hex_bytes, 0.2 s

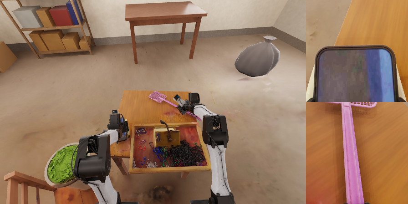R 188 800 685, -42 66 62, 68 -22 70, 17. L -239 776 499, -15 72 68, 98 0 22, 79. Camera 827, -1 73 68, 100 1 0

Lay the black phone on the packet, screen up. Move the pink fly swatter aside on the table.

7FF7FF8017FA8067FBFFF8008008008008008005ED
